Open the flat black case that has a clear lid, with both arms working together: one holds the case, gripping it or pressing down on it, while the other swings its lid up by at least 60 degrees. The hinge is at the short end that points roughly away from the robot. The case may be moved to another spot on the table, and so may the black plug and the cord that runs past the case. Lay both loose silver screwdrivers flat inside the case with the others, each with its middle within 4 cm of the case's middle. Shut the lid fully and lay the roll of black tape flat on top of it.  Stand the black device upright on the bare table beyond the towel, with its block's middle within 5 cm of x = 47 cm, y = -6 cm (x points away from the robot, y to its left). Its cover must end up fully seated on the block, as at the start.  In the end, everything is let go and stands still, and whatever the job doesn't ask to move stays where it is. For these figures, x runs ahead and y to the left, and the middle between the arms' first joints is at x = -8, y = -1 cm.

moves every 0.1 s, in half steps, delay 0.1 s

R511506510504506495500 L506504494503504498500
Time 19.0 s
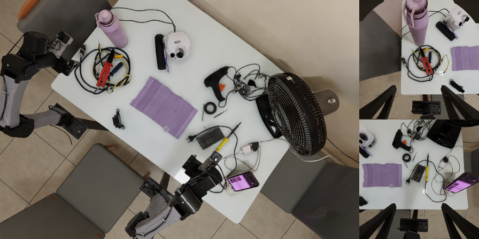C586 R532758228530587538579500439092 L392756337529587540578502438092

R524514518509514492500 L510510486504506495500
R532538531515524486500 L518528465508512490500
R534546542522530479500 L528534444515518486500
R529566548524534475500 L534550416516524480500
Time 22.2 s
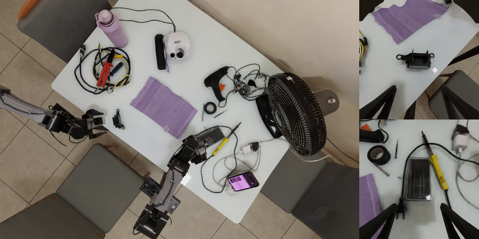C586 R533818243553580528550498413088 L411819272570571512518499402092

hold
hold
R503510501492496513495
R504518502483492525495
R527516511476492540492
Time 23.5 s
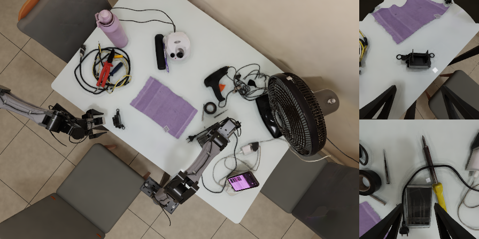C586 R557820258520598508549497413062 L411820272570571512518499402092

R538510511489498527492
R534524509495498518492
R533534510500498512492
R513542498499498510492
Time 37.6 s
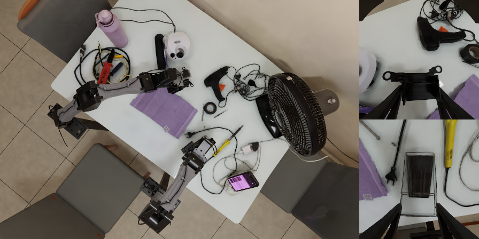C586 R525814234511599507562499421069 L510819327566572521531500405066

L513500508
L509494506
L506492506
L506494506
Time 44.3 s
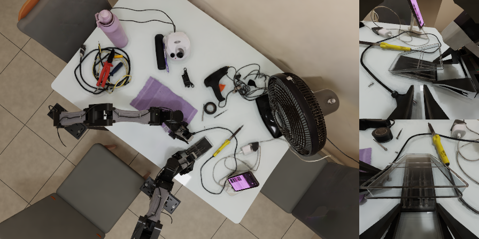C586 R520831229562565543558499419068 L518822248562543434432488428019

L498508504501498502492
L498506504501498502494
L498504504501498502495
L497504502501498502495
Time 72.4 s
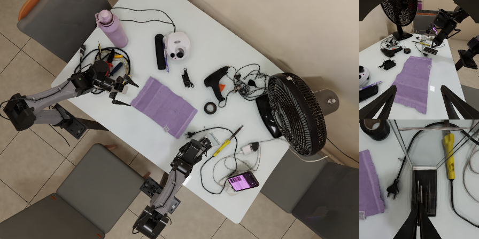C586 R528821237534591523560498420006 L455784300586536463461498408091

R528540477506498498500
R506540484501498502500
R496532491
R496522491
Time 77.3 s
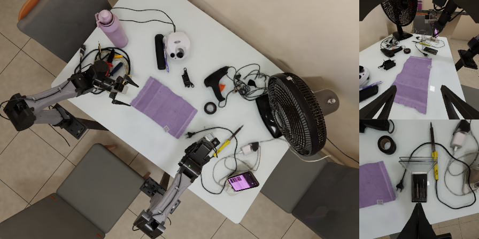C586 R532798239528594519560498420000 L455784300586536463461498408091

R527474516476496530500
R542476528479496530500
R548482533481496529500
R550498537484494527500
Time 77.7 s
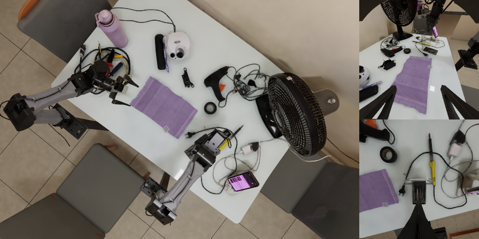C586 R542792246522597512559497420000 L455784300586536463461498408091

R552510540486494523500
R554534546495494515500
R558550553504496507500
R529568529503496505500
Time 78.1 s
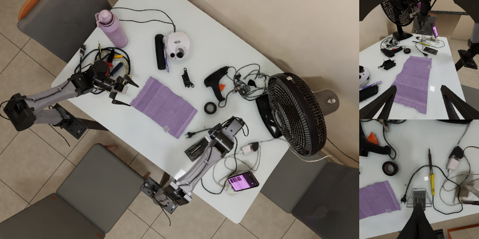C586 R554792256517598508559497420000 L455784300586536463461498408091

R508574512505496504500
R474562481502496506500
R448542460500498507500
R433502453508498502500
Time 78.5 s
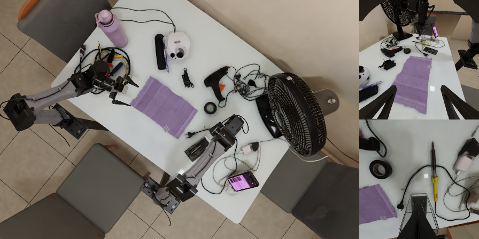C586 R554806255512599503559495420000 L455784300586536463461498408091

R430476455516498495500
R429484458520500490500
R427506461522500486500
R431534471524500482500
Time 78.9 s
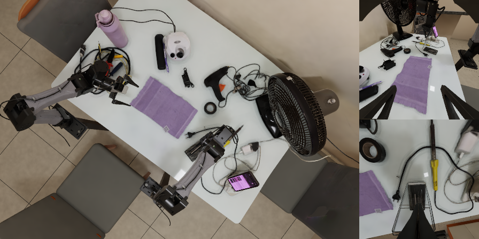C586 R543806245514599505559496419000 L455784300586536463461498408091

R440548477528500477500
R455556486530500473500
R466562491529500471500
R475560495524500478500
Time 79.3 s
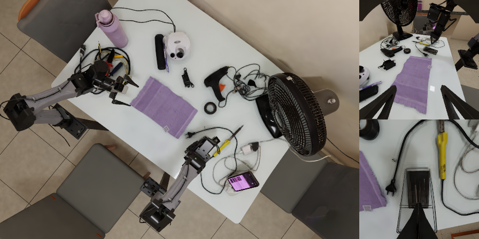C586 R530816236520597513560498420000 L455784300586536463461498408091

R480558494520498482500
R489544498515500486500
R490536499511498491500
R494522502507498493500
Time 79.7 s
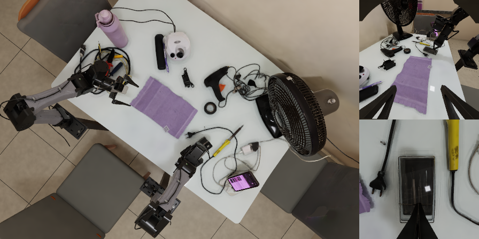C586 R526827233525595516560498420000 L455784300586536463461498408091

R492518498505498497500
R491514497
R490512495
R485504488498500501507
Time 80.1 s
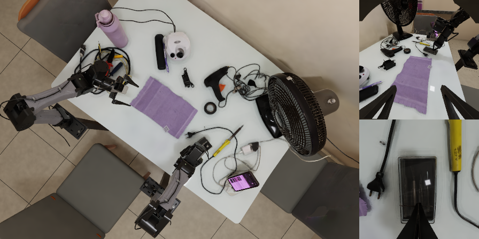C586 R526828233527595518560498420000 L455784300586536463461498408091

R480494484495500503507
R486472500495500503531
R493450519497500502527
R515430567502500496534
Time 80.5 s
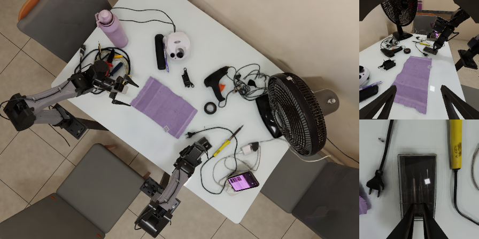C586 R525827233526595516560498420023 L455784300586536463461498408091

R532428601507498493521
R539456625504498495530
R540482631501496497520
R537502634498496497529
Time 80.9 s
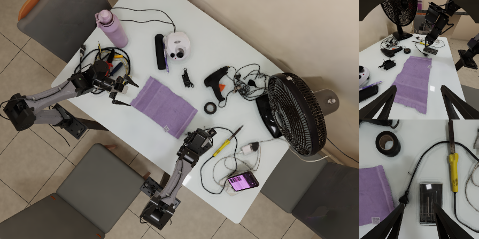C586 R532814253531592523561499421064 L455784300586536463461498408091

R537510634498496497519
R532514622498496497512
R532514611
R522514581499498498500
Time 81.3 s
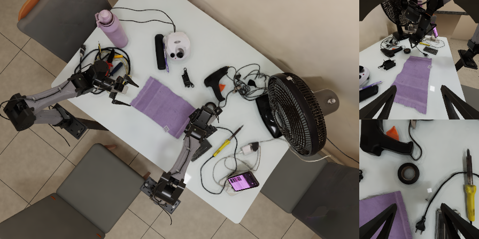C586 R540815277532591525563499423089 L455784300586536463461498408091

R513514561499498498500
R500514526
R495514510
R493514500
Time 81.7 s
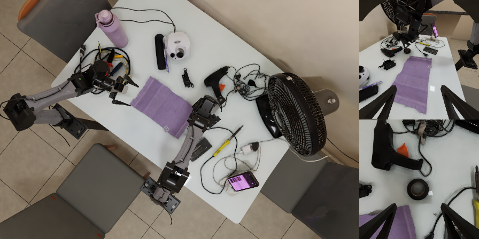C586 R543815287534590527564499423090 L455784300586536463461498408091

R494514499
R493514500
R493514500
R494510499
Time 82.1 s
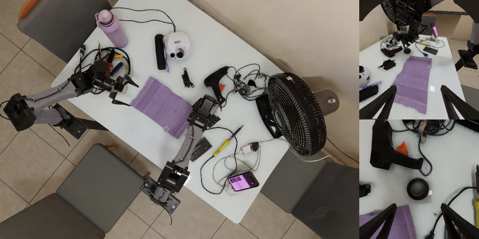C586 R543816287534591526564498423090 L455784300586536463461498408091

R497506499
hold
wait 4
R506510506
R513518513503498501500
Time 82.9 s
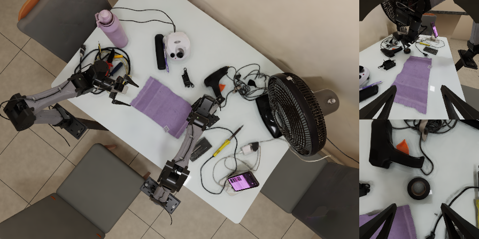C586 R542816287533591525564498423090 L455784300586536463461498408091

R525530527
R535532539508498497500
R537530543511500495500
R534528538513500494500
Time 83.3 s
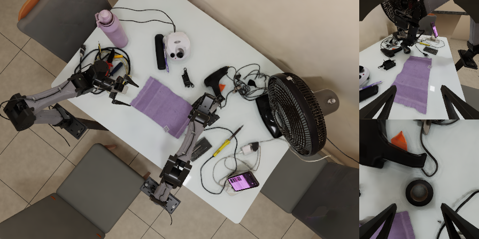C586 R543824289532592523564497423090 L455784300586536463461498408091

R527524527511498495500
R524520522511498495500
R519518511508498497500
R516520502504498499500
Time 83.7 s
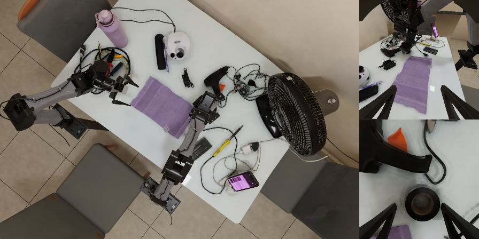C586 R545829292533591524564497423090 L455784300586536463461498408091

R512518497
R510518493
R510514493
R509512496
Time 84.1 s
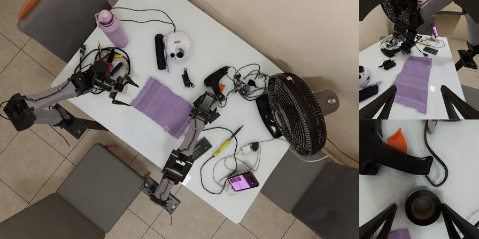C586 R545830292533591525564498423090 L455784300586536463461498408091

R509510496503498501495
R509510496503498501495
R508508497501498502492
R506504501503498501492
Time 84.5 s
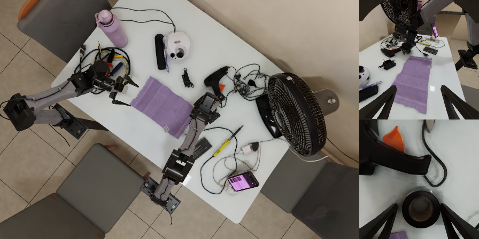C586 R546831291533591525564498423085 L455784300586536463461498408091

R501500504503498501492
R498500504501498502492
R497500502500500500492
R497500499500500500492
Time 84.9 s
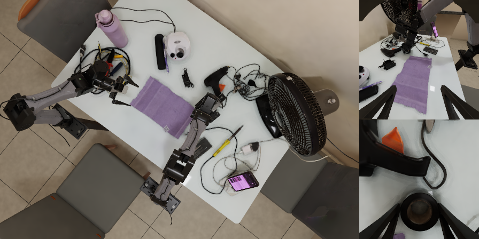C586 R547831292533591526565499424073 L455784300586536463461498408091

R497500499500500500492
R497500499500500500492
R497500499500500500492
R499500498500500500495
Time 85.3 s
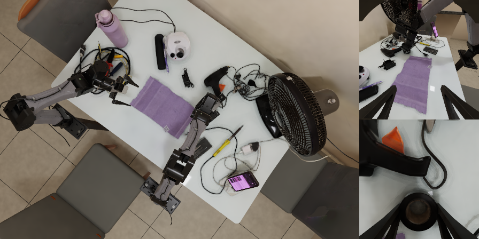C586 R547831292533591526565499424066 L455784300586536463461498408091

R499500498500500500495
R496488493497500502506
R492478488495500503500
R484458479493502504500
R476438470493502504500
R476420475498502501500
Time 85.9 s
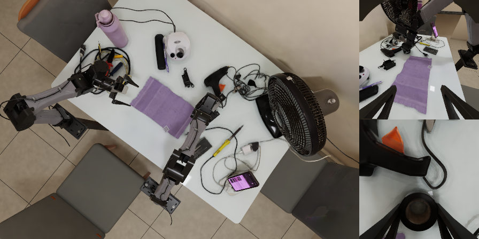C586 R547831291532591525565498424066 L455784300586536463461498408091

R478406481503502498500
R485412495508502495500
R487428499508502495500
R490446499505502497500
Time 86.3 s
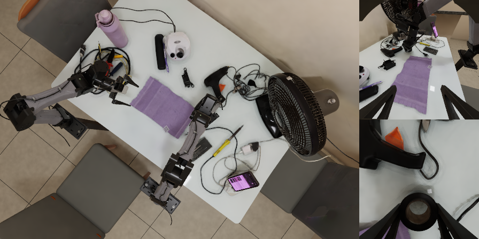C586 R545826288531592524565498424066 L455784300586536463461498408091

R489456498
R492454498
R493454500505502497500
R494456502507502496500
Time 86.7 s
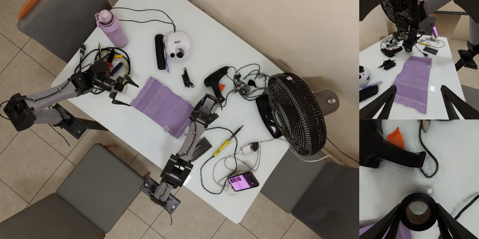C586 R544825288531592523565497424066 L455784300586536463461498408091

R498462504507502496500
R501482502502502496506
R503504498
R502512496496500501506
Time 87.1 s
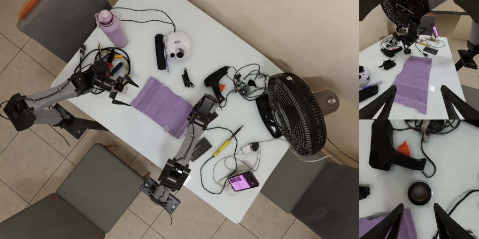C586 R543818289533590527564499423060 L455784300586536463461498408091

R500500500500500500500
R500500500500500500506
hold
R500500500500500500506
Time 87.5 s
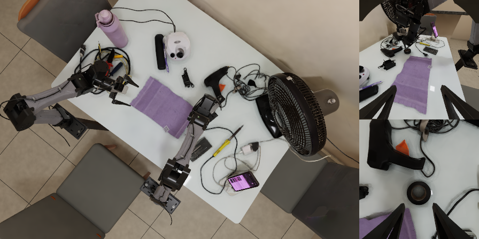C586 R543818288533591526564499423056 L455784300586536463461498408091

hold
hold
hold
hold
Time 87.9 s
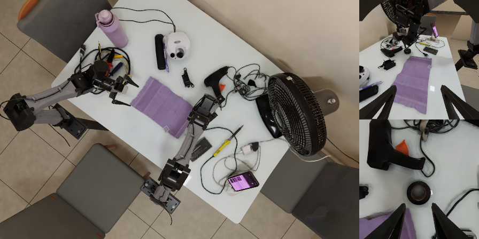C586 R543818288533591526564499423053 L455784300586536463461498408091

R502504503500500500516
R504508507500500500516
R509516511500498500527
R515524516500498500519
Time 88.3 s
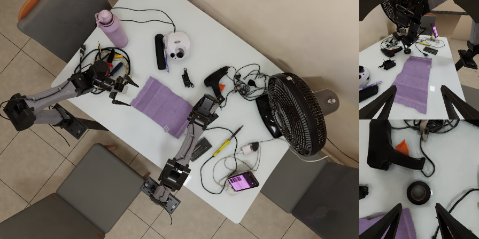C586 R543818288533591526564499423073 L455784300586536463461498408091

R519532521500498500513
R523542528
R524554525
R524560525502500499500
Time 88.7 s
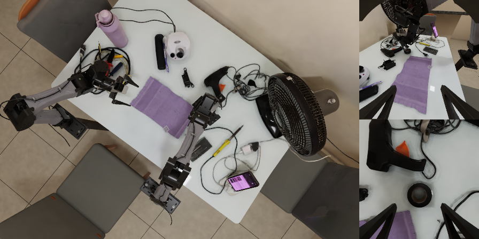C586 R544820290533591526564499423090 L455784300586536463461498408091

R523558521
R521558517
R517558508500498500500
R511564498
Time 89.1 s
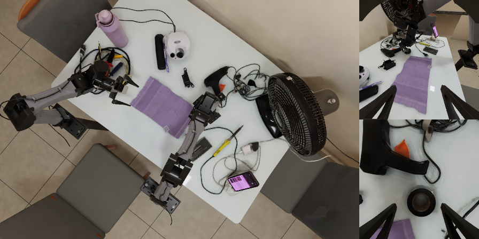C586 R545824292534590527564499423090 L455784300586536463461498408091

R507560493495498503500
R506554494495498503500
R508546497
R509544499
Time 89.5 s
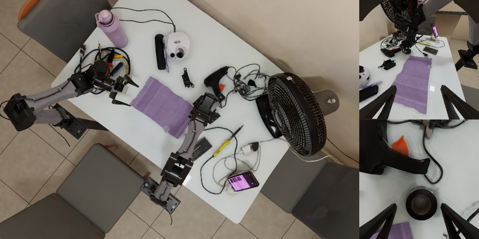C586 R545826292534590527564499423090 L455784300586536463461498408091

R508544497495498503495
R508544497495498503495
R505538497495498503492
R504520499498498501492
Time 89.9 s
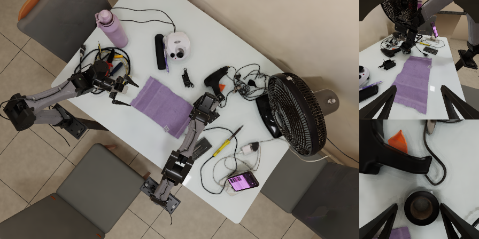C586 R545830292533591526564498423084 L455784300586536463461498408091

R504504499501500502492
R503498501503500501492
R500500500501500502492
R497500499500500500492
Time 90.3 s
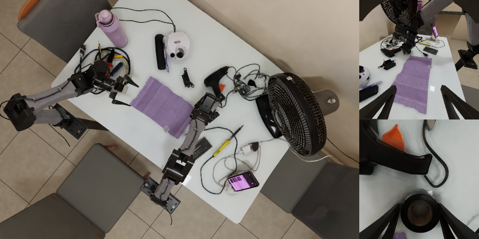C586 R546832292533591525564498424073 L455784300586536463461498408091

R497498499500500500492
R497498499500500500492
R497498499500500500492
R497498499500500500495
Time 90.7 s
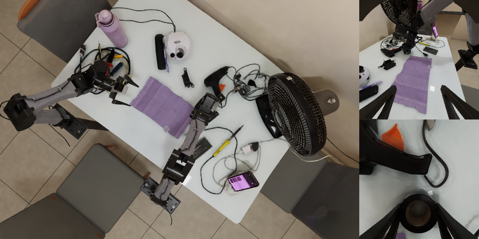C586 R546832292533591526564498424066 L455784300586536463461498408091

R497498499500500500495
R494488494498500501506
R491476489495500503500
R484458479495500503500
R476438470495502503500
R474422474498500501500
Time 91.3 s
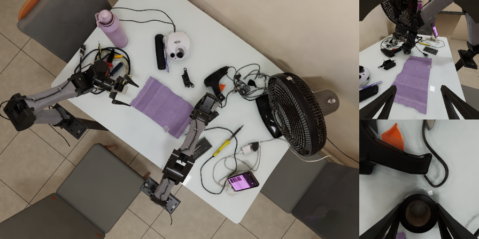C586 R546832291532591524564498424066 L455784300586536463461498408091

R475410480505500497500
R484420494509500496500
R484438498507500496500
R487456502
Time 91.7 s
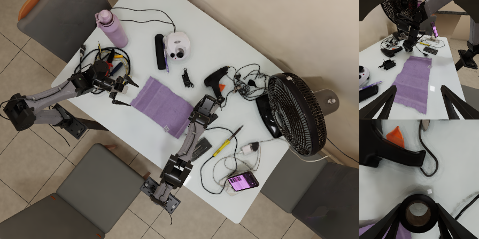C586 R544825287532592524565498424066 L455784300586536463461498408091

R488464500
R488464500
R491464501
R492464503
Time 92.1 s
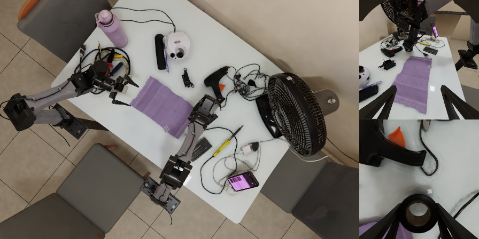C586 R543825287532592524565497424066 L455784300586536463461498408091

R498468504
R501480502
R506492501
R506498501
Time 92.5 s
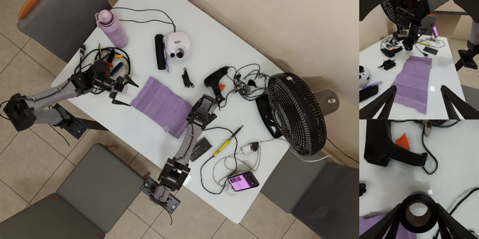C586 R542820287532591525565498424066 L455784300586536463461498408091

R506498501
R507498503
R505498504
R505498504
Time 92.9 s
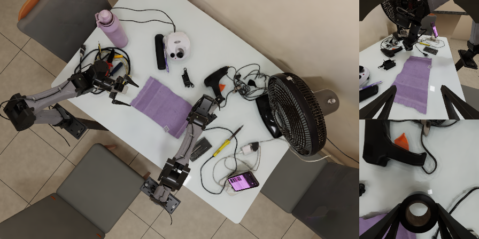C586 R542820287532591525565498424066 L455784300586536463461498408091

R503498505
R502500503
hold
hold
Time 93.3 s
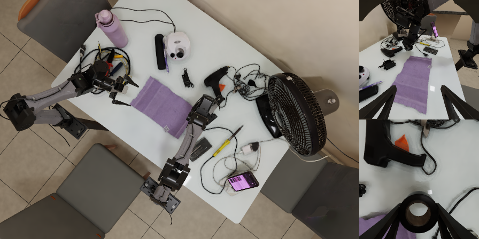C586 R542820287533591525565498424066 L455784300586536463461498408091

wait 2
R500494488
R497488473
R490482437503498501500
R483478404504496499500
R476480372504494499500
R480486363509494499500
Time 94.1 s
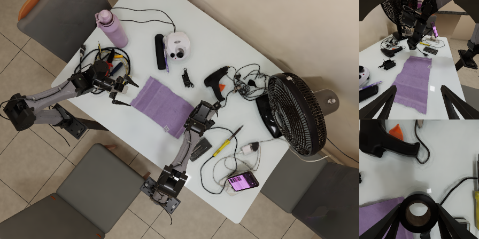C586 R539818277533591524565497424066 L455784300586536463461498408091

R479500361509492499500
R474514364507492500500
R481526393507492500500
R486534416509494499500
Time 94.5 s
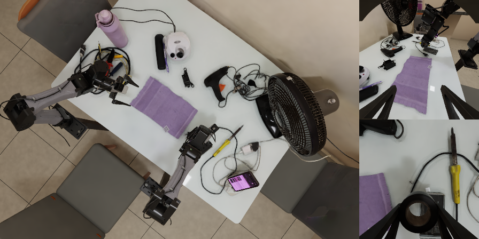C586 R535817252534591525563498423066 L455784300586536463461498408091

R489544447509494499500
R490550463507494500500
R491546479504494502500
R492540488504496502500
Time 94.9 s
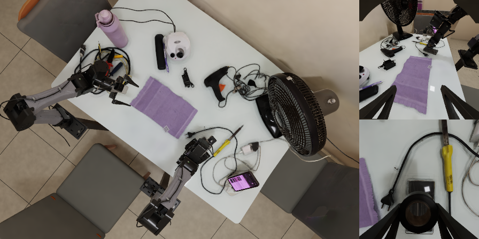C586 R534823241534590525563498422066 L455784300586536463461498408091

R493530493502496503500
R489530490501496504500
R490526492499496506500
R490526492499496506500
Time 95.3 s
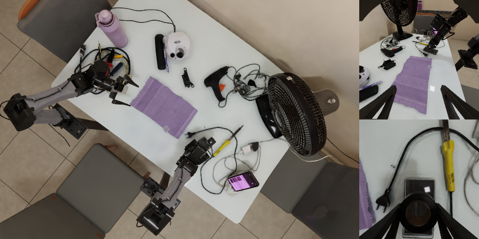C586 R533825240535590526563498422066 L455784300586536463461498408091

R490524492499496506518
R488524493499494506518
R488524493499494506512
R487526492497494507500
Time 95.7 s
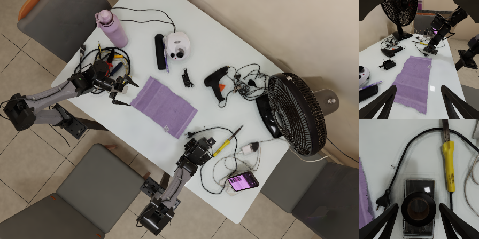C586 R534825240535590526563498422083 L455784300586536463461498408091

R489522490497496507500
R494516494
R488506489495498508500
R484496482491500508500
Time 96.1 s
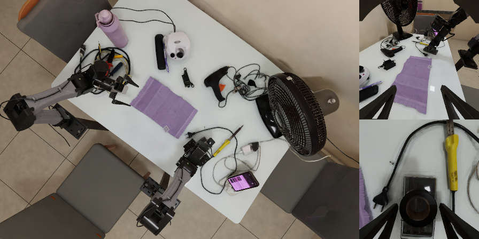C586 R533827239533591526564499423084 L455784300586536463461498408091

R469472467488500510500
R458446453484502513500
R458408458490502507500
R464382466498502501500
